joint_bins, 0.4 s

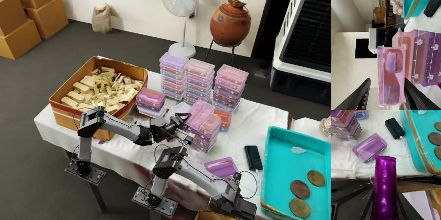R joints -91 98 75 -66 -41 -88, 104 -513 144, 65 -2 -76, -5 -100 -1, 42. L joints -61 105 67 38 -30 90, 331 -233 274, 85 -52 -1, 0 1 -100, 67. Camera -462 -466 1200, 63 28 -72, 41 -91 0

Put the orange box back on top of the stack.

128 128 128 128 128 128 100 128 128 128 129 128 128 103
